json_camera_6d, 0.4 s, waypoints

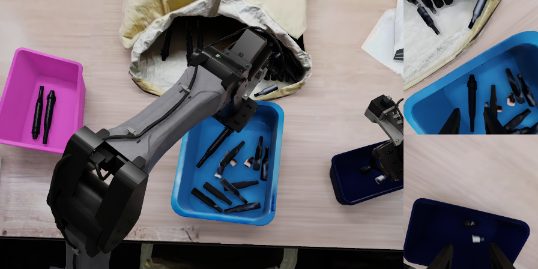R 367 46 763, -12 17 98, 88 -44 18, 44. L 59 -41 787, 15 19 97, 78 58 -23, 30. Camera 812, 0 -37 -93
{"right": {"position": [0.367, 0.046, 0.763], "rotation": [-0.466, -0.879, 0.097, 0.877, -0.444, 0.185], "gripper": 0.044}, "left": {"position": [0.059, -0.041, 0.787], "rotation": [0.604, -0.795, 0.063, 0.783, 0.577, -0.230], "gripper": 0.030}}

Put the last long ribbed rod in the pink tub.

{"right": {"position": [0.367, 0.046, 0.763], "rotation": [-0.460, -0.882, 0.098, 0.879, -0.438, 0.186], "gripper": 0.045}, "left": {"position": [0.061, -0.022, 0.833], "rotation": [0.603, -0.794, 0.071, 0.785, 0.576, -0.226], "gripper": 0.029}}
